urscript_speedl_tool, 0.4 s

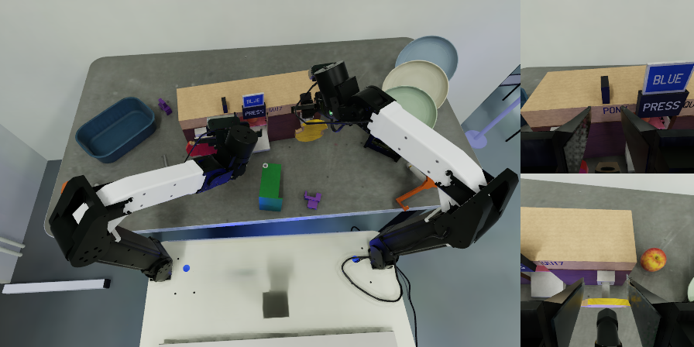R 143 581 524, -14 69 71, 98 0 19, 46. L -96 611 490, -16 28 95, 99 4 16, 34. Camera 819, -1 88 47, 100 1 0

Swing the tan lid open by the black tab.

speedl(in_tool([0.000, 0.000, 0.000, 0.00, 0.00, 0.00]), a=5) # right
rq_move(125) # right
speedl(in_tool([0.000, 0.001, 0.000, 0.01, 0.01, 0.00]), a=5) # left
rq_move(158) # left
